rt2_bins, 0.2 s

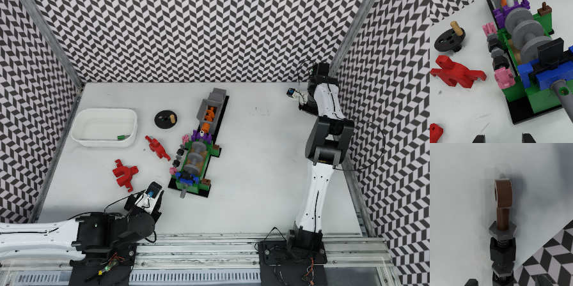R 555 -472 57, 32 -32 -89, 76 -47 44, 38. L 160 131 133, 85 -33 -41, -46 -84 -28, 25. Camera -119 -39 880, 52 -1 -85, -1 -100 1

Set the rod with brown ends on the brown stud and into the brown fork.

0 131 132 120 121 132 126 161 128 128 128 128 128 128 194
